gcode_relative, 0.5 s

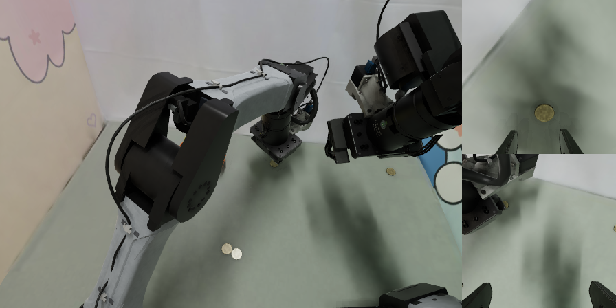R 264 -185 195, 36 3 -93, 8 -100 0, 88. L 363 -79 39, 9 -13 -99, -82 -57 0, 39. Camera 3 49 561, 57 -4 -82, -4 -100 1

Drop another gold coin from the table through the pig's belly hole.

T1 G91 G1 X0.0 Y0.0 Z0.0 A0.0 B0.0 C0.0 S87.6
T2 G91 G1 X-0.6 Y-5.8 Z-10.0 A-0.1 B-0.1 C0.0 S40.5
